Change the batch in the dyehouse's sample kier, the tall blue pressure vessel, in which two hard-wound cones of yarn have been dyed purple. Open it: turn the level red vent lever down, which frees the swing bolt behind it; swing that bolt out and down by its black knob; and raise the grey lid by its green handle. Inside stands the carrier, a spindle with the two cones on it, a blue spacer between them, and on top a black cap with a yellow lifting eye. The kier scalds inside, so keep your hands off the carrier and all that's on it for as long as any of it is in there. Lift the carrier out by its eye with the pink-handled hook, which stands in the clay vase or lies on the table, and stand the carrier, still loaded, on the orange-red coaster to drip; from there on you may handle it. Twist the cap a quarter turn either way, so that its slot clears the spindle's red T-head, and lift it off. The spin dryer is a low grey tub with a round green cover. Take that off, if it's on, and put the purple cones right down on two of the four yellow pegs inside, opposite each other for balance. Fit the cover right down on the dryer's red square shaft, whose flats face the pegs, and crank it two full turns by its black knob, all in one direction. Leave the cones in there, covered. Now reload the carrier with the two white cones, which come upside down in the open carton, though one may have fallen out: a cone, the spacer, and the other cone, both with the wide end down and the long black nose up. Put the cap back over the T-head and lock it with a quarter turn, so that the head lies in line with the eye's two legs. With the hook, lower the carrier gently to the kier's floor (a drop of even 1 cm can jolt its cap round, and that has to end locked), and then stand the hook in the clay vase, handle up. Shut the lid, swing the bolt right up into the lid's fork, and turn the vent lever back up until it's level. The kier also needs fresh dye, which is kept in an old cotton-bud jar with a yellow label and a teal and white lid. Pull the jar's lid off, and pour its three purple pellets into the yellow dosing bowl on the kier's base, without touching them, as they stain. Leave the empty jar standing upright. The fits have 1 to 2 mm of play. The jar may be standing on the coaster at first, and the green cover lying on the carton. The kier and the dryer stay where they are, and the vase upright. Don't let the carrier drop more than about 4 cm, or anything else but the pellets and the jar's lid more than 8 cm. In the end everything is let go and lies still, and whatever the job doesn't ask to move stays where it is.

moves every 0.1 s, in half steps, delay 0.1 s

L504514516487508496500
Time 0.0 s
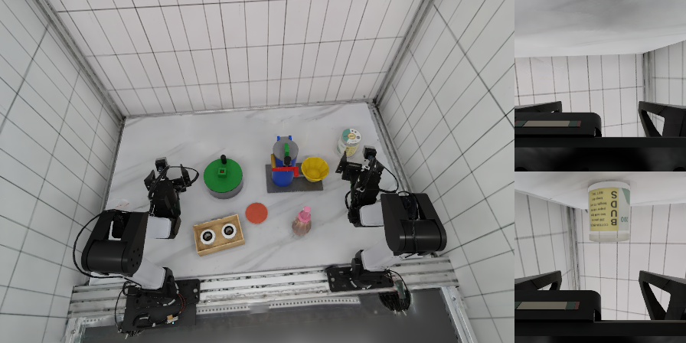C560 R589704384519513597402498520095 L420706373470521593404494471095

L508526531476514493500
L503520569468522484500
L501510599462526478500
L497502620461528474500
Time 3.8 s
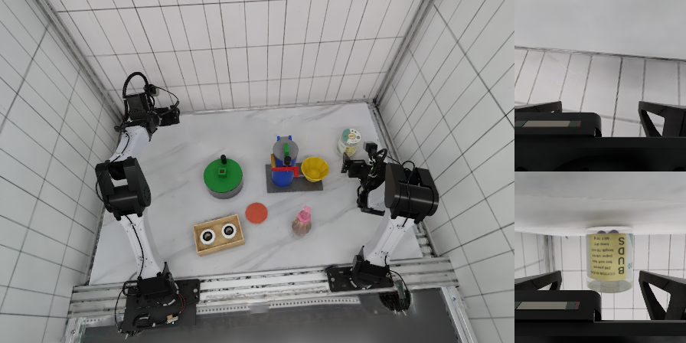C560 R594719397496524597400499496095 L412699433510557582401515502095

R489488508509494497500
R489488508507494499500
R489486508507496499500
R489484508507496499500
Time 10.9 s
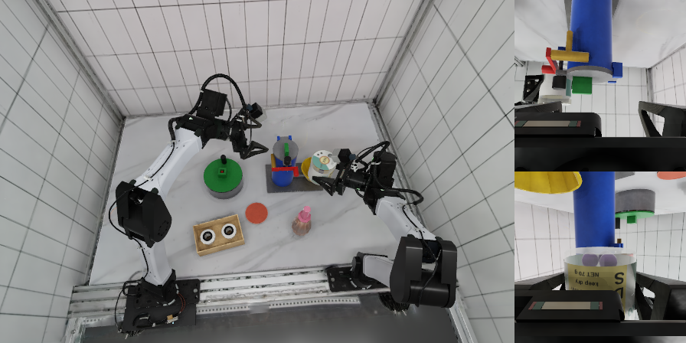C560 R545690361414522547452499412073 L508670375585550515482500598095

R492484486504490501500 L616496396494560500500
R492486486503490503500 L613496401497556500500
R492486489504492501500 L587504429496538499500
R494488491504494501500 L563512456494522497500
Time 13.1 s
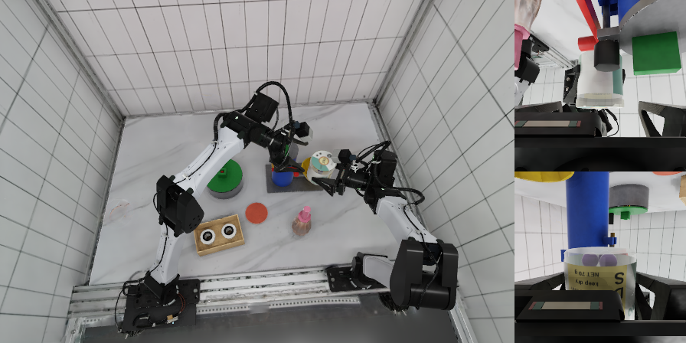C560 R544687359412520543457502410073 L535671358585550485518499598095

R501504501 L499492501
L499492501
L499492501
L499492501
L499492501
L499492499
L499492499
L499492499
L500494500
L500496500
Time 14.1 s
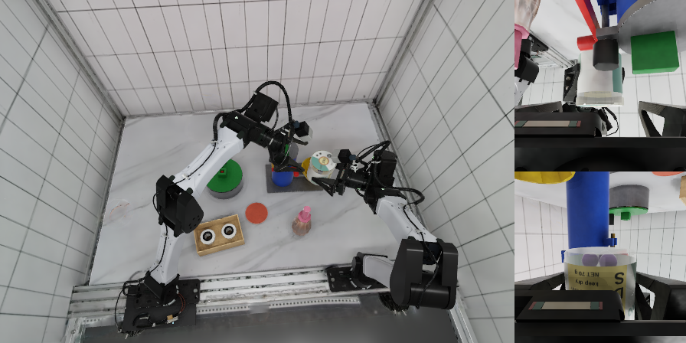C560 R544687360412520543457502410073 L535670358586549485518499598095

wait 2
L511500503
L521500505504498499500
L542508501
L557516498
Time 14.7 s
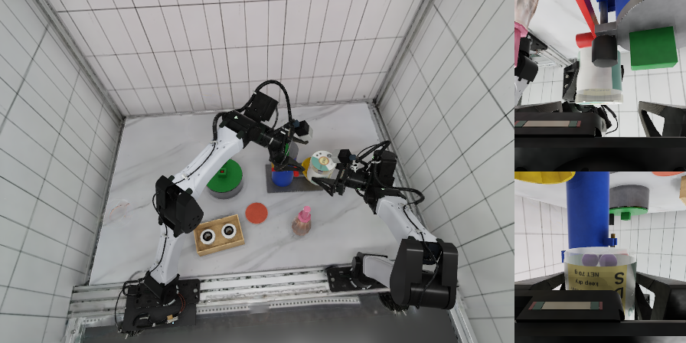C560 R544687360412520543456501410073 L535669359586549486517498598095

L561524497
L558530497499496504500
L549542505496496507500
L542550509494494508500
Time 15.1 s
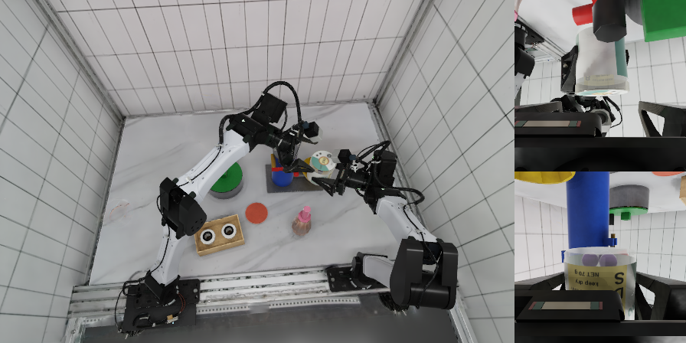C560 R544687360412520543456501410073 L542667356587547486518495598095

L538548510496496510500
L534546506496496510500
L528542506497496508500
L527544502494498508500
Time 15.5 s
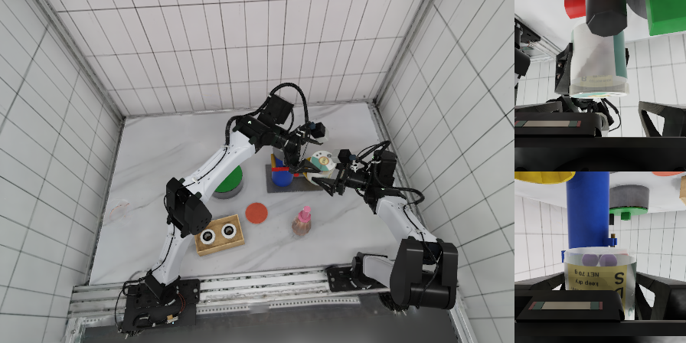C560 R544687360412520543456501410073 L546668356587547487517496598095

L528544503496498507500
L528542503496500507500
L525542503497498508500
L521540505498498507500
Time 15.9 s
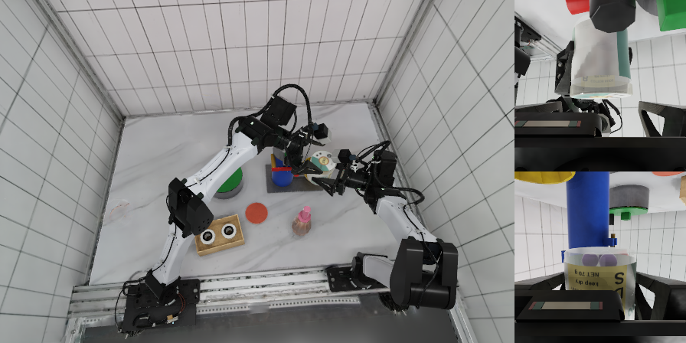C560 R544687360412520543456501410073 L547669355587547486517497598095

L517542506497498508500
L515542507497498508500
L515542507497498508500
L514542506497498508500
L511540503496498507500
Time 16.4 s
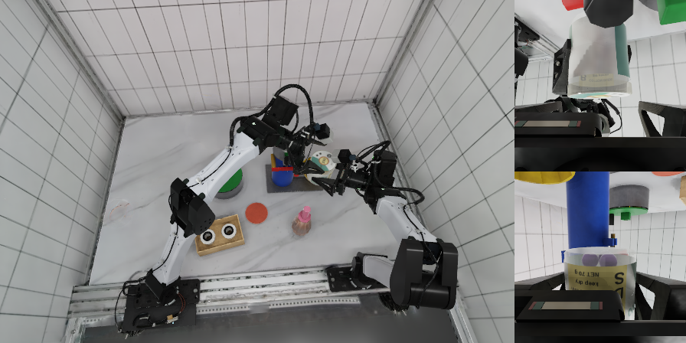C560 R544687360412520543456501410073 L548669356587547487517496598095

L507526502497498506500
L501512501
L500508503
L500506500
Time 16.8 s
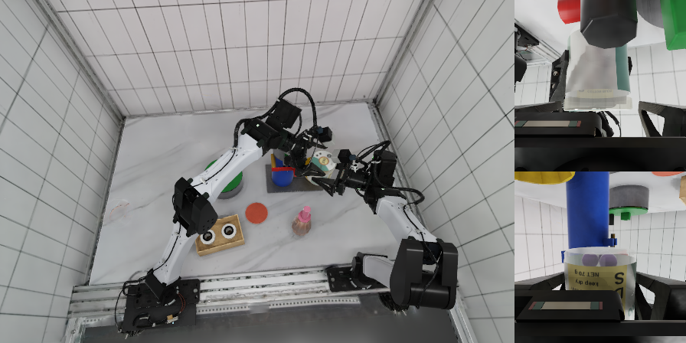C560 R544688360412520543456501410073 L550673356586549487517497599095

L500506500
hold
hold
hold
hold
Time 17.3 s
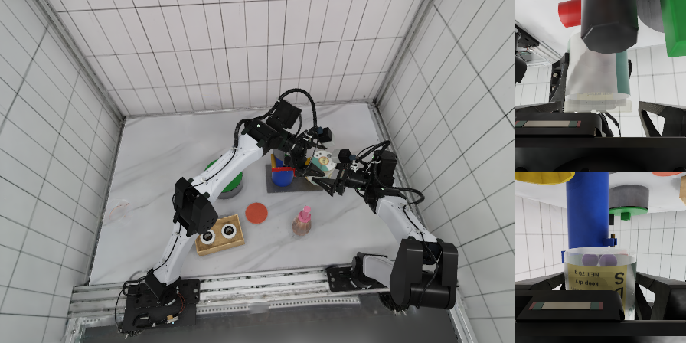C560 R544688360412520543456501410073 L550674356586550487517498599095

hold
hold
hold
L500498500500500500477
L500498500500500500477
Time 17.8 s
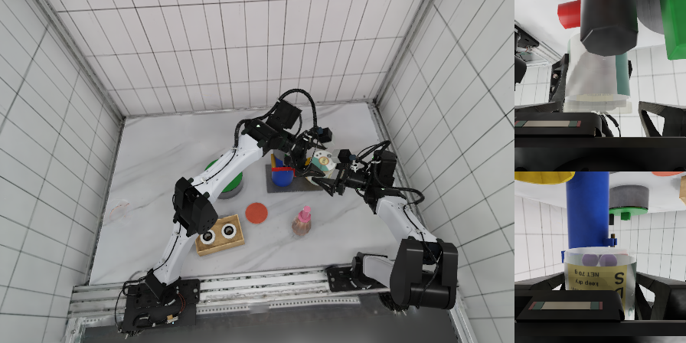C560 R544688360412520543456501410073 L550674356586550487517498599090

L500498500500500500487
L500496503501500499495
L500496503501500499495
L501496501501500499495
L500496500501500499505
L501496501
hold
L501496501
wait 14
L496500496497500503500
L492502491494500506500
L490494490493502507500
L490486490493502507500
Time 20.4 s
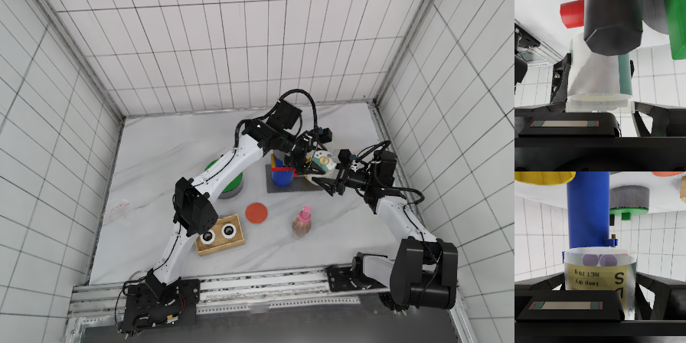C560 R544688360412520543456501410073 L550674356585550486517499599076

L493478493496502504500
L496468493500500500500
L499462496503500497500
L500458500507502493500
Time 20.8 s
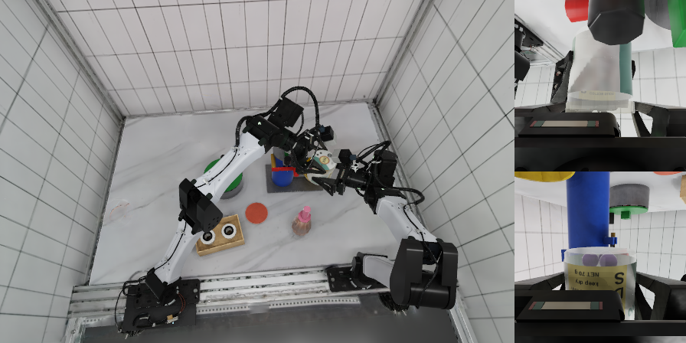C560 R544687360412519543457502410073 L550673356584552485517502599076

R501506499 L501460501506502492500
R500506497 L500468500506502492500
L494498494
L494500494
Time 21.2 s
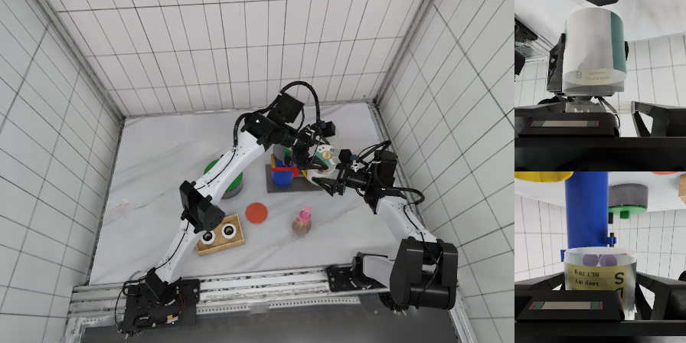C560 R544687359412519542457501410073 L551668356586549488516496599077

L494500491
L490498490494502503500
L490498490494502503500
L493498490
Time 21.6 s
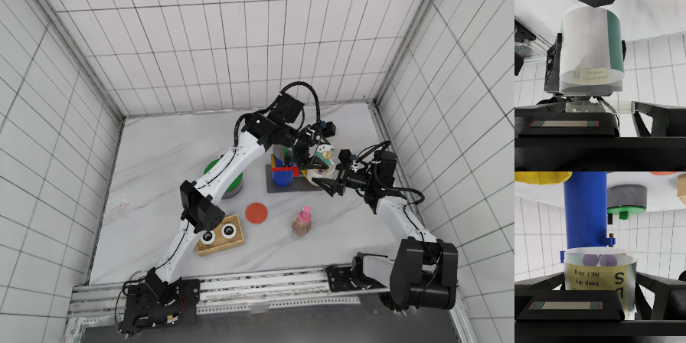C560 R544688359411520542457500410073 L551668357586549488516496599077

R501498504 L492496491
R503498506 L493496493
R503498506 L496496496
R501498504 L497496497
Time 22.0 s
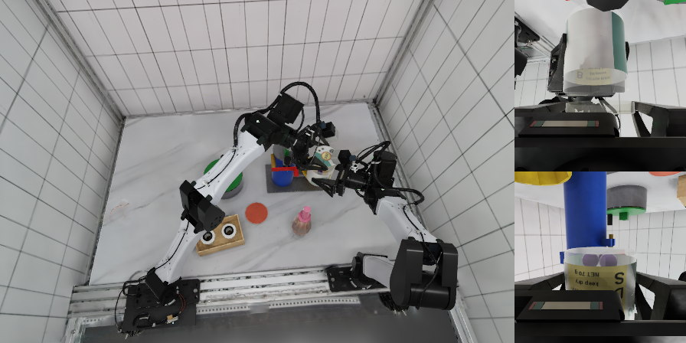C560 R544688359412520542457500410073 L550668356585550486517498599076

R501498504 L499496499
R501498504 L500496500
R503498503 L503496500
R503498503 L503496500
